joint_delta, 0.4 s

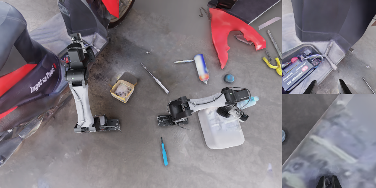R joints -81 76 71 -67 23 50, -16 -513 191, -33 -33 -89, -71 70 1, 12. L joints 0 77 111 -68 0 -8, 336 236 426, 83 1 -56, 9 -99 12, 32. Camera -164 -5 1298, 27 -2 -96, -8 -100 0

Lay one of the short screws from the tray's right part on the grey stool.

R500500500500500500511 L500500500500500500501
